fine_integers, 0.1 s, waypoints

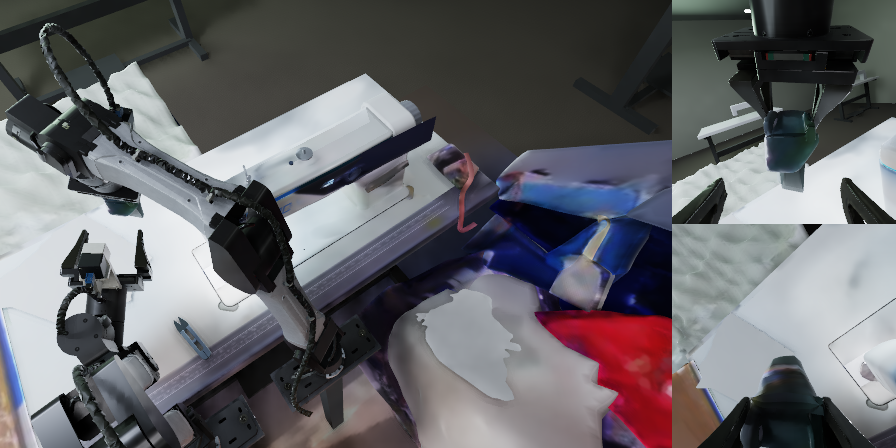R 389 15 276, 49 -6 -87, -58 -77 -28, 51. L 322 69 246, 83 -50 24, -45 -86 -24, 82. Camera -210 -33 862, 45 -30 -84, -58 -81 -2
38933,1451,27626,-27417,10123,-7538,5106,32243,6886,24594,16599,-6975,22827,8214

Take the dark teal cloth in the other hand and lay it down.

38653,1464,28450,-27229,10119,-7612,4601,32243,6886,24594,16740,-6971,22801,8258
